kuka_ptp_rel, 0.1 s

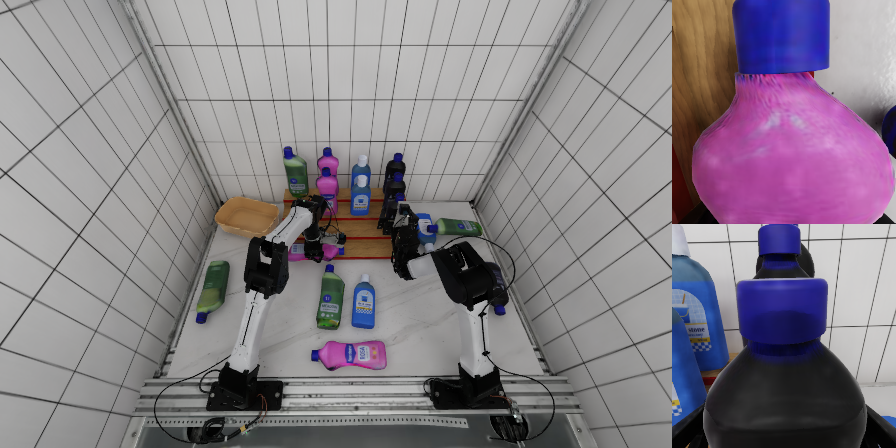R joints 20 127 64 67 22 0, 558 -165 156, 100 -3 5, -3 -100 -3, 92. L joints -20 142 127 -71 5 71, 462 124 35, 5 -12 -99, -100 1 -5, 71. Camera -120 54 889, 64 0 -76, 0 -100 -1

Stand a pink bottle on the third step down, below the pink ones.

R: PTP_REL {A1 0.31, A2 -0.65, A3 -2.20, A4 0.46, A5 0.45, A6 -0.06}
R: GRIP(91.8)
L: PTP_REL {A1 0.01, A2 -0.14, A3 1.52, A4 -1.27, A5 0.09, A6 0.01}
L: GRIP(51.9)
